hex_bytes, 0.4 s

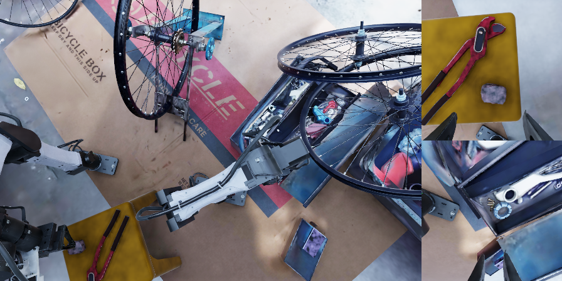R 88 785 55, 18 98 1, 94 -18 31, 18. L -485 681 -156, 14 90 -42, -96 2 -28, 74. Camera 1013, -11 98 18, 99 11 0

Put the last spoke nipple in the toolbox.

8028037F47EA7FA80CCE080080080080080080031D
